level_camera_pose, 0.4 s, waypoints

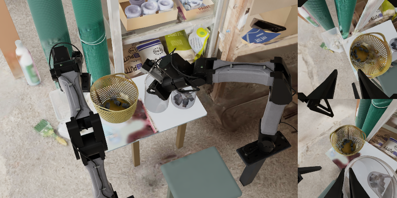R 9 1000 787, -67 69 28, 43 4 90, 11. L -251 1019 817, 9 87 48, 100 -8 -4, 51. Camera 1566, 0 80 60, 100 0 0
R502750447433569528543504590011 L437755454509587548600492496051

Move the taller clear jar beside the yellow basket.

R500765448435570530542500591000 L442768473522584549596490475050
